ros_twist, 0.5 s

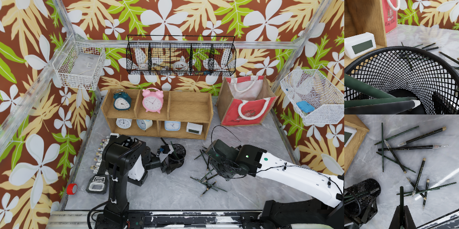R 190 -103 142, 36 10 -93, -70 -63 -34, 5. L 282 66 46, 34 -92 -19, -94 -35 1, 83. Camera -124 97 872, 64 -1 -77, 0 -100 1

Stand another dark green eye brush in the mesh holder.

right_twist: {linear: {x: 0.030, y: 0.061, z: 0.056}, angular: {x: -0.20, y: -0.46, z: 0.51}}
right_gripper: {position: 0.000}
left_twist: {linear: {x: 0.000, y: 0.000, z: 0.000}, angular: {x: 0.00, y: 0.00, z: 0.00}}
left_gripper: {position: 0.078}
